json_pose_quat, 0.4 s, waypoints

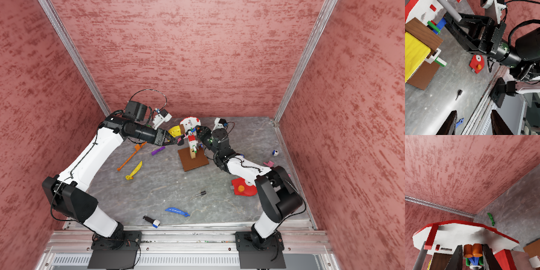R 438 -41 256, 82 55 -13, 13 -42 -90, 19. L 317 66 309, 11 -80 -58, -55 -54 64, 37. Camera -124 -60 889, 64 0 -77, 0 -100 0
{"right": {"position": [0.438, -0.041, 0.256], "rotation": [0.500, -0.724, 0.205, -0.428], "gripper": 0.019}, "left": {"position": [0.317, 0.066, 0.309], "rotation": [0.419, 0.859, -0.234, 0.179], "gripper": 0.037}}

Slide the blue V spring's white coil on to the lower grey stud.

{"right": {"position": [0.438, -0.041, 0.255], "rotation": [0.519, -0.712, 0.220, -0.418], "gripper": 0.058}, "left": {"position": [0.317, 0.066, 0.310], "rotation": [0.420, 0.858, -0.234, 0.179], "gripper": 0.036}}
